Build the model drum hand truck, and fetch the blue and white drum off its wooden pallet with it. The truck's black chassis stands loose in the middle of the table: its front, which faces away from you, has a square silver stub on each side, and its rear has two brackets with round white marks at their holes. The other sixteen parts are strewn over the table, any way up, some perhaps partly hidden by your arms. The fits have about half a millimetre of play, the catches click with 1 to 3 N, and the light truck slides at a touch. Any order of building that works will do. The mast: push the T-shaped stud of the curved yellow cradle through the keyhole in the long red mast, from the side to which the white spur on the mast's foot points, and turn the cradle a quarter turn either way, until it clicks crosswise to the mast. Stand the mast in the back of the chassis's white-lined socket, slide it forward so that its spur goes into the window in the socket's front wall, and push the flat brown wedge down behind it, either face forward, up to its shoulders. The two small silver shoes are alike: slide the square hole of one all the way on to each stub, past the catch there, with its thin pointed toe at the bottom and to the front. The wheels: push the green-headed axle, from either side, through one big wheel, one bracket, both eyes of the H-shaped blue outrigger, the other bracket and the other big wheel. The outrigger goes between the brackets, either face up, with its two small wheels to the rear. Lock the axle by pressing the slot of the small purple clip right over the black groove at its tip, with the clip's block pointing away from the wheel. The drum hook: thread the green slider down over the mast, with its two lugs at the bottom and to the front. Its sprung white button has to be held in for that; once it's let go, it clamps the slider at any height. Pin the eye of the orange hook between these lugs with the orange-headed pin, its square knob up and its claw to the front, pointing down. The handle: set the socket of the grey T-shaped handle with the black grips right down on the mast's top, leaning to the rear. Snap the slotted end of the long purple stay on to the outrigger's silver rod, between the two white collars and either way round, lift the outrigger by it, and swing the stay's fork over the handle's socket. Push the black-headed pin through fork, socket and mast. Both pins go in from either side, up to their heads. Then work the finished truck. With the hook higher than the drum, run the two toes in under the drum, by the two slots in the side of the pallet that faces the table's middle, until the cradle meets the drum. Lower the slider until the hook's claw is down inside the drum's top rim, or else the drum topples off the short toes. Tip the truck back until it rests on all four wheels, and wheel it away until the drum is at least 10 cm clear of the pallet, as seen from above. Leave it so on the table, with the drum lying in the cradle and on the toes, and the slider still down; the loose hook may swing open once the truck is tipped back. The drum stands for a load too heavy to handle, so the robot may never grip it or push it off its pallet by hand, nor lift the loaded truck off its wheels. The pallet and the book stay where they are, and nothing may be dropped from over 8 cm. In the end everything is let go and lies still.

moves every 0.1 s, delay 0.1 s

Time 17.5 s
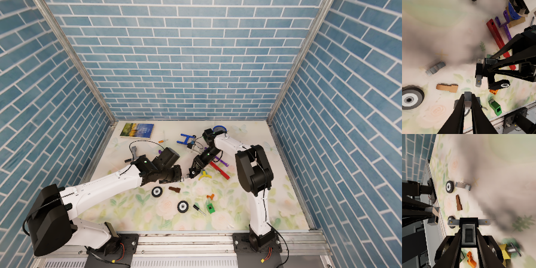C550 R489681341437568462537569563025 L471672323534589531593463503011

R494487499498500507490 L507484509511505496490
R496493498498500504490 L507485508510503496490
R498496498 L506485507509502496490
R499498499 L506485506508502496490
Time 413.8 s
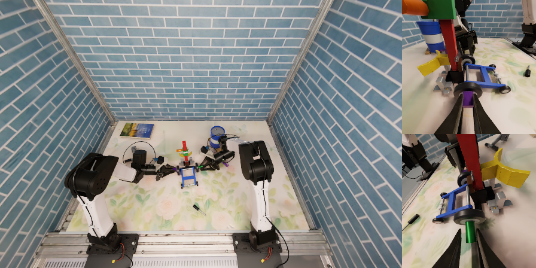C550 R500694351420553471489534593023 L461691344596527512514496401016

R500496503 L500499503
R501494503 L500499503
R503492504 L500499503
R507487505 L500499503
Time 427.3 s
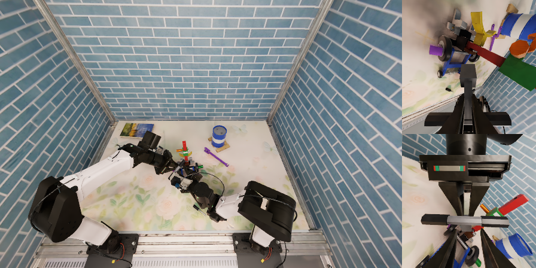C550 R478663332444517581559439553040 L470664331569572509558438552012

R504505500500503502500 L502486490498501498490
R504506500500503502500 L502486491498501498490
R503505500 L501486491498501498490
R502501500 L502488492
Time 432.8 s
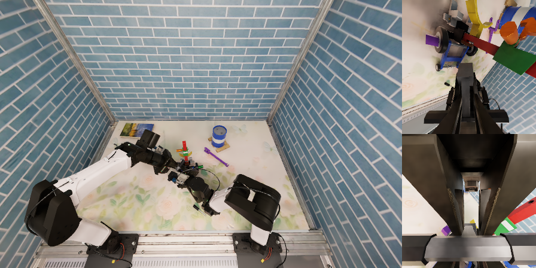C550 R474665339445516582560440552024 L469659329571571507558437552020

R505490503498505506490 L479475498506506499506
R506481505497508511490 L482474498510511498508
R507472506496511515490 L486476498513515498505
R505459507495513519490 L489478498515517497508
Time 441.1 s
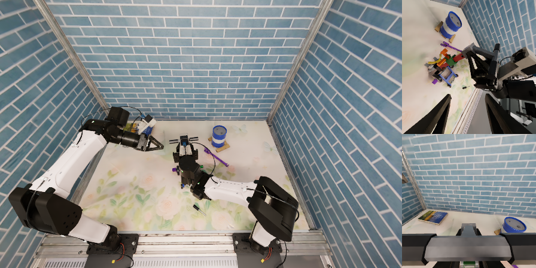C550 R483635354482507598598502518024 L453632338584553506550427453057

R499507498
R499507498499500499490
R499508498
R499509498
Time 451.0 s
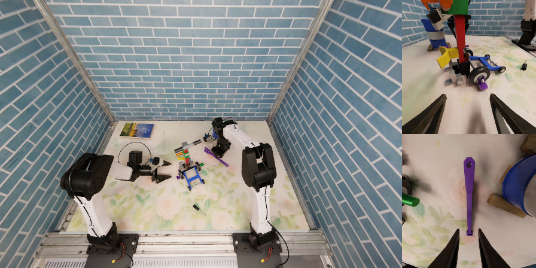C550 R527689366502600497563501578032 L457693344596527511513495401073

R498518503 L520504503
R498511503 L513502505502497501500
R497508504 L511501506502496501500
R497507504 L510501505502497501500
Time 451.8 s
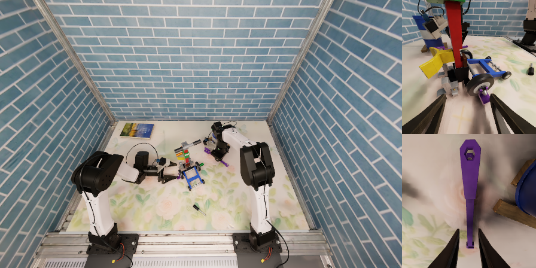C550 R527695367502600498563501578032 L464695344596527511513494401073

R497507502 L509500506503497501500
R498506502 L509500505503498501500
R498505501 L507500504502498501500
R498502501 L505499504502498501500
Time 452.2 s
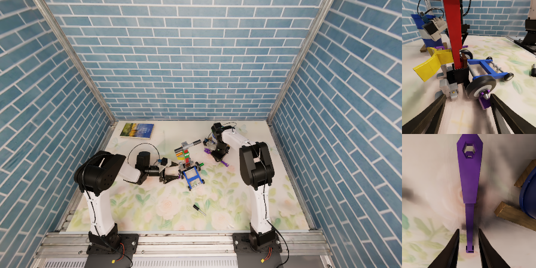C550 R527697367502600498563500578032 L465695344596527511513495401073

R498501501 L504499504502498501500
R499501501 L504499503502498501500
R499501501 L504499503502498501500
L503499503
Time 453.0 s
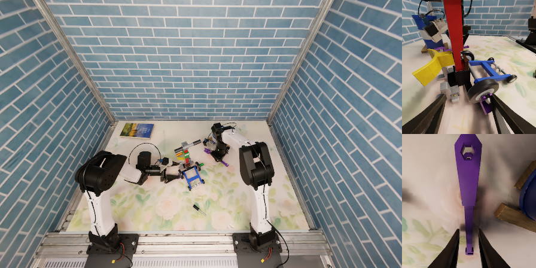C550 R527697367502600499563500578012 L466695345595528512514496401055

R500500500500500499488 L499500501501499501460
R501500500500501499492 L498500501500500500462
R501500500500501499492 L498500501500500500463
R501500500500500499492 L499500500500500500463
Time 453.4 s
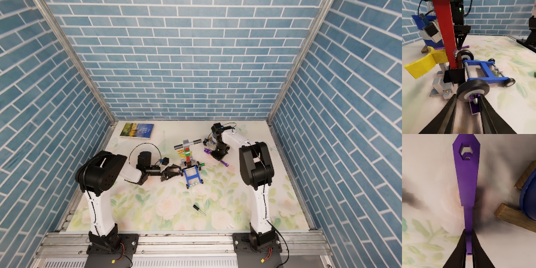C550 R527697367502600499563500577009 L466695345595528513515496401037

hold
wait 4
L500500499500500500514
L500500499500500500506
L500500499500500500514
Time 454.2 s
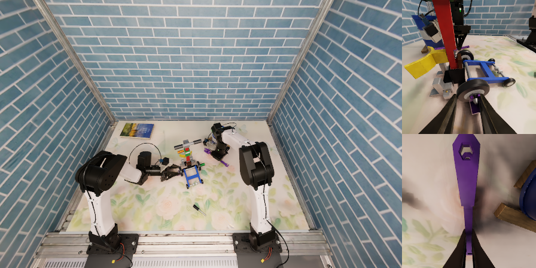C550 R527697367502600499563500577009 L466695345595528514515497401046

L500499498500500500506
L499498497500498500514
L499497496500496499510
L498495496501494499514
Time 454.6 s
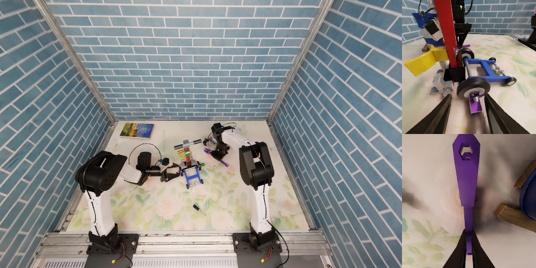C550 R527697367502600499563500577009 L465696344594529515517495402060

L499491499502492499509
L500488501503492498508
L501487502503493498500
L501487503503493498506
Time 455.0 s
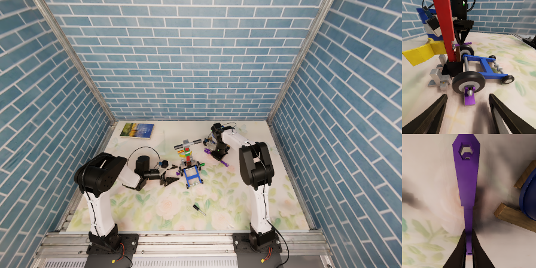C550 R527697367502600499563500577009 L464696342593530521524495403071

L500488502503493498500
L501488501503494498500
L501489502503494498500
L502489503503496498500
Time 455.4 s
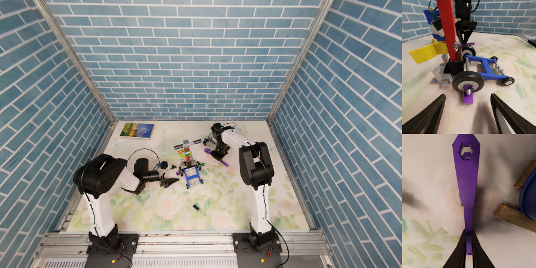C550 R527697367502600499563500577009 L464696341591530527530495405075

L502489503503497498500
L502489503503499498500
L502490502502499498500
L502491502
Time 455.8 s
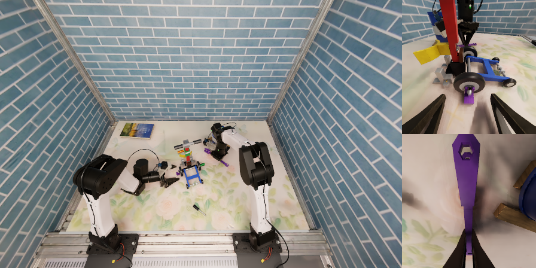C550 R527697367502600499563500577009 L464695342591530530532496405075

L502493501
L501496500
hold
hold
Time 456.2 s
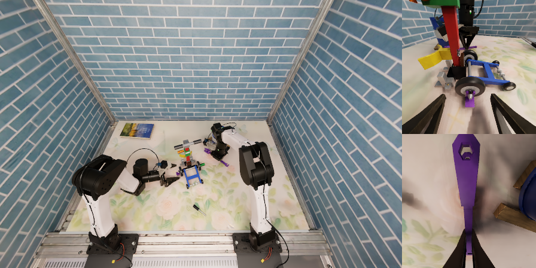C550 R527697367502600499563500577009 L464693342591528530533496406075

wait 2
L502501500
L505501499
L508502500
L509503502
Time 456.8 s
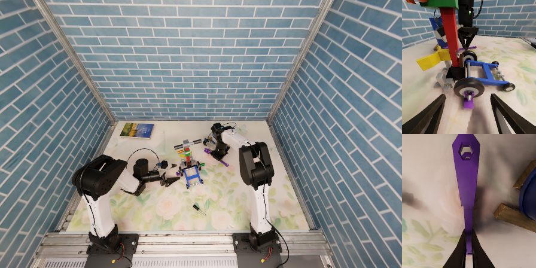C550 R527697367502600499563500577009 L466693341591528530532497405075

L508504504
L507505506
L508507507
L508509507
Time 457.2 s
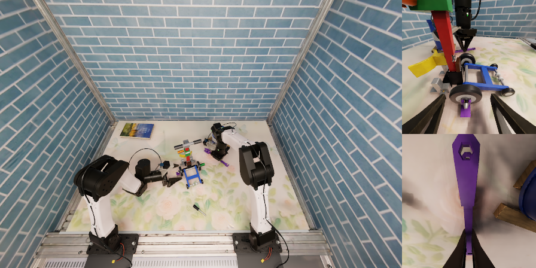C550 R527697367502600499563500577009 L469692342591527530532498405075

L506510505
L502509505
L500508504
L500508504
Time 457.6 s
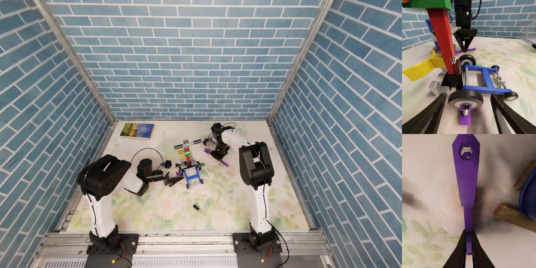C550 R527697367502600499563500577009 L469693342591527530532498405075

L500508504
L500508504
L500507503
L500504501
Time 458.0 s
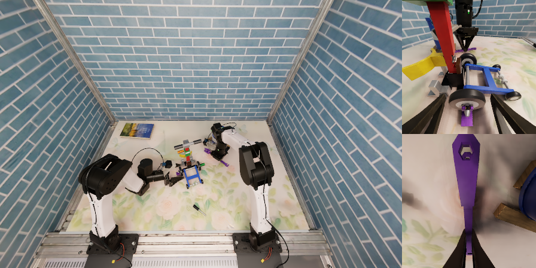C550 R527697367502600499563500577009 L470694343591528530532497405075

hold
hold
L500500501500500500460
L500500500500500500460
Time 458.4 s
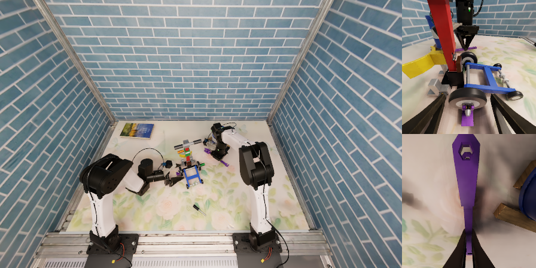C550 R527697367502600499563500577009 L470694343591528530532497405057

L500500500500500500460
L500500500500500500460
L500500500500500500460
L500500500500500500460
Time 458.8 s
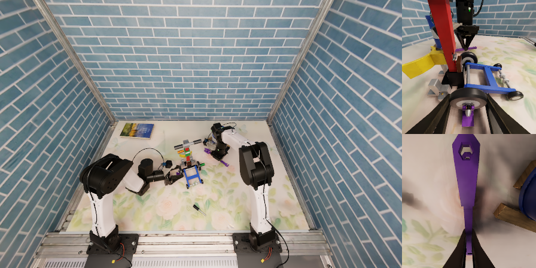C550 R527697367502600499563500577009 L470694343591528530533497405055

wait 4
R501498501500501501492 L499500501
R501497500 L498500501501501501490
R500496500 L498500502501503501490
R498494499 L499500502500505500490
R498491498 L499500502500507500490
R499488498 L499500501500508500490
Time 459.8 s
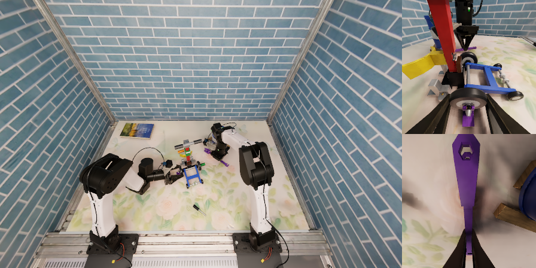C550 R527697367502600499563500577009 L470694344592528527529497404055

R500484496 L498500500500509500490
R500480494 L498500499500509500490
R500477493 L498500499500510500490
R500473490 L499500499500510500490
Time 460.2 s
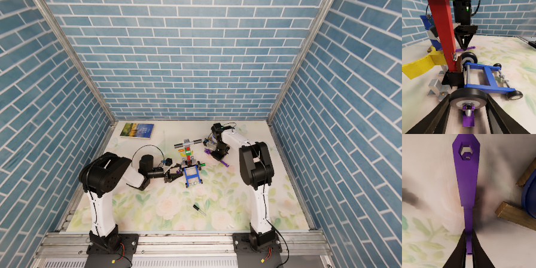C550 R528697366503600497563501577009 L470694345593528522524497403055

R501469488 L499500499500510500490
R500468487503500501492 L499500498500510500490
R500473488503500501492 L498500496500509500490
R500478488 L498501496500508500490
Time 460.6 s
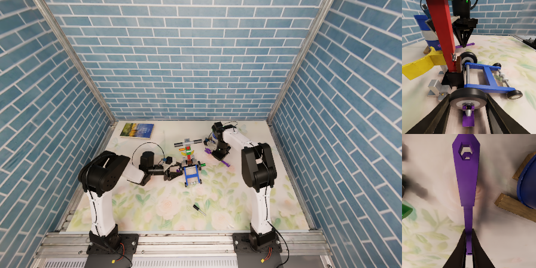C550 R528691364503600498563500578009 L470694347594529515517498401055

R500481488 L498500495500508499490
R500481488 L498500496499508499490
R499481490 L499500496499506499490
R499480491503501502492 L499500496499506499490
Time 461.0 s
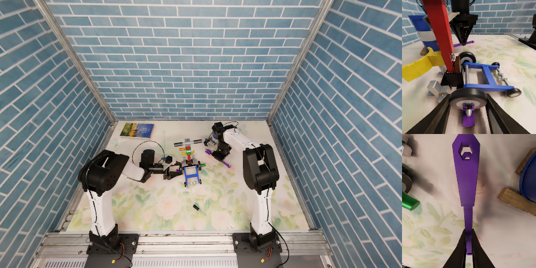C550 R529690362503600497563500578009 L470694348595529511513498401055

R500480491503501502492 L499500496499507499490
R500481492502501501492 L499500496499507499490
R499482492 L498500495498506499490
R499483493 L498500494498506499490
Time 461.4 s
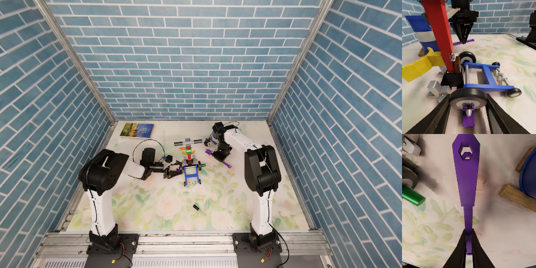C550 R529689360503600497563500578009 L470694349595530508509499400055

R499483494503501502492 L498500494498505499490
R499483495503501502492 L498500493498504499490
R499484496503501502492 L499501493498503498490
R498485497503501502492 L499500493498503498490
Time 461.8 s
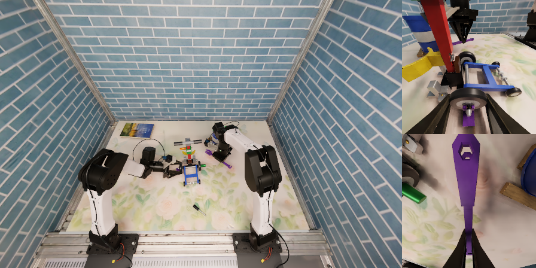C550 R529688360503600497562500578009 L469694349595530507507499400055

R498485496503501502492 L500500494498503499490
R498485496503501502492 L500500495
R498487497503501502492 L500500496
R498492498 L501500498
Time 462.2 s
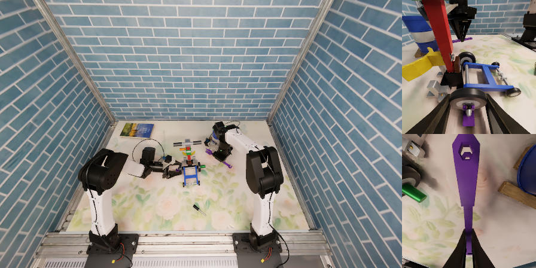C550 R529684359502600500563499578009 L469694348596528504505498400055

R498499498
R499503498
R499503499
hold
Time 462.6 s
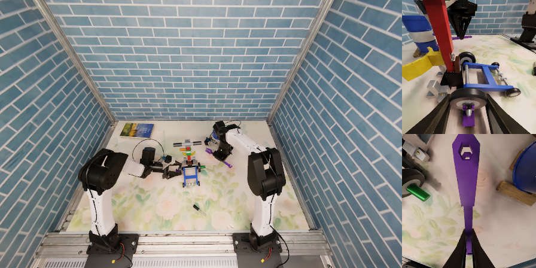C550 R529684359502600500563499577009 L469694347596528504505497400055

hold
hold
R499500499500501502492
R499498498501502504492
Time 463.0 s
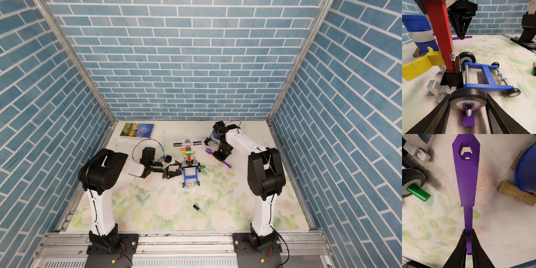C550 R529684358502600499563500577009 L469694347596529504505497400055

R495494494503504510492
R492487493505505516492
R487481493508506521492
R484478495510507525492
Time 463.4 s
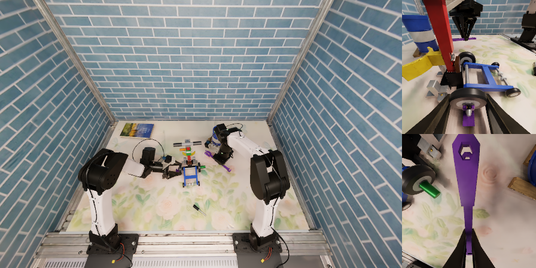C550 R527684353491600499565507576009 L469694347596529504505497400055

R483478494510507526492
R482478493510506527492
R481477493511504528492
R481476492511503529492
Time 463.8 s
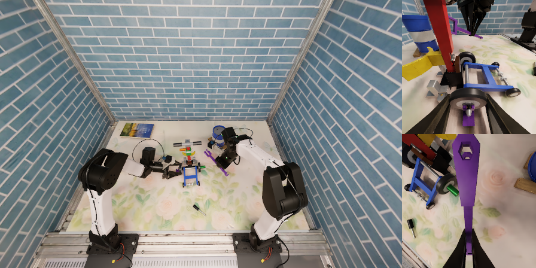C550 R523679345465593507567519572009 L469694347596529504505497400055

R481475490512502529492
R481473489512501529492
R481473488512499529492
R481472489512498529492
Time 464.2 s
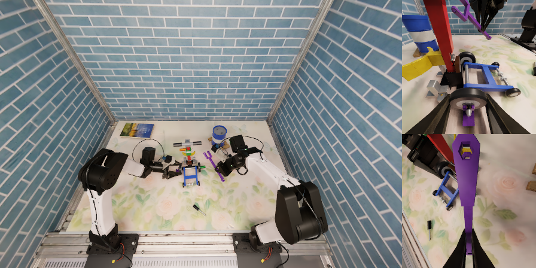C550 R520674337443581514562531572009 L469694347596529504505497400055

R475476496512496529492
R470479503512495530492
R464483512512493529492
R460485517512491529492
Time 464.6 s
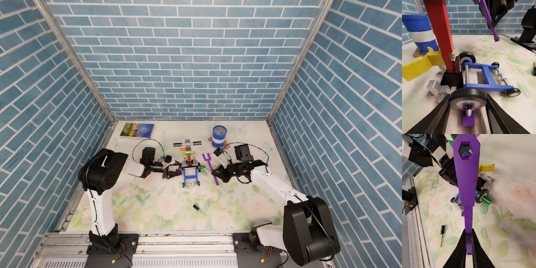C550 R513673334424563516551542575009 L469694347596529504505497400055

R459485516512489529492
R460486510512487528492
R464484500512486527492
R467482495512484527492
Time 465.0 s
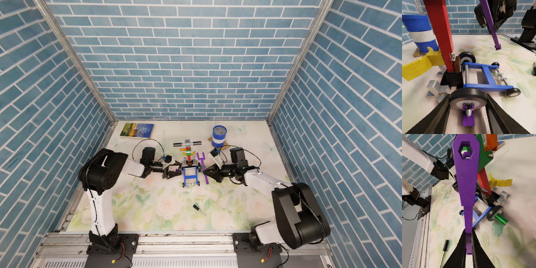C550 R503674335411545510534549580009 L469694347596529504505497400055

R471482486512482525492
R475483480511480524492
R479486478511480521492
R481491479511481519492
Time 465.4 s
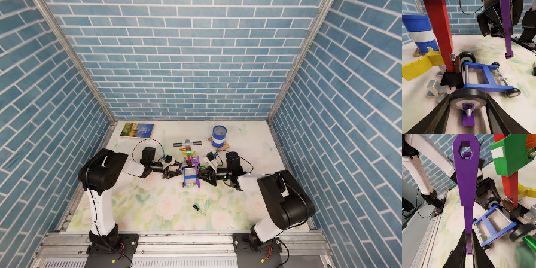C550 R493674328403523494506552585009 L469694347596529504505497400055

R484497490511486514492
R487501498510491511492
R490501506510495508492
R491500509509496506492
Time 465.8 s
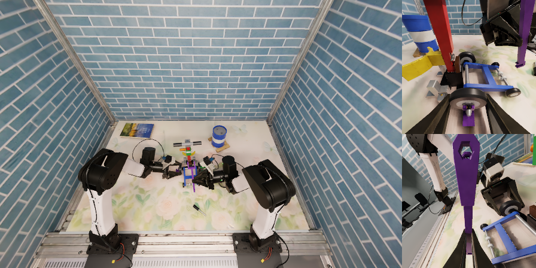C550 R490678325402515485494550586009 L469694347596529504505497400055

R492497510509497505492
R493498510508498504492
R494501508506499503492
R494504508505500502492
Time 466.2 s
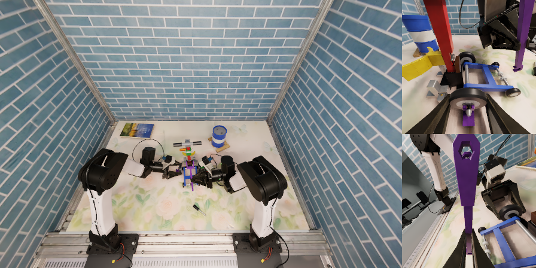C550 R488678327402513483491547588009 L469694347596529504505497400055

R494505509505500502492
R495504510505501502492
R496502510505501502492
R497500508505501502492
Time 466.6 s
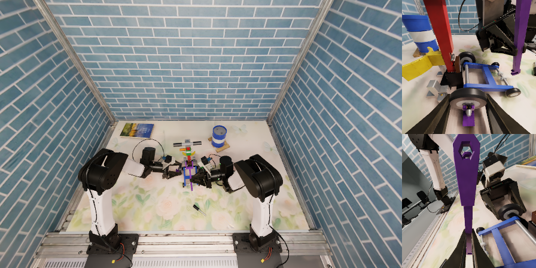C550 R487680327402513483491547588009 L469694347596529504505497400055

R497499508505501502492
R497499507505501502492
R497500507504501502492
R497500506504501502492
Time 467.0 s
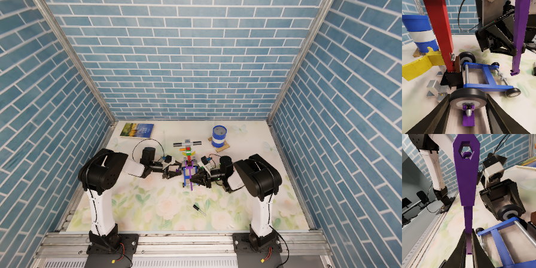C550 R487680328402513483491546588009 L469694347596529504505497400055

R498500505503501501492
R499498504503501501492
R499498503
R500499502
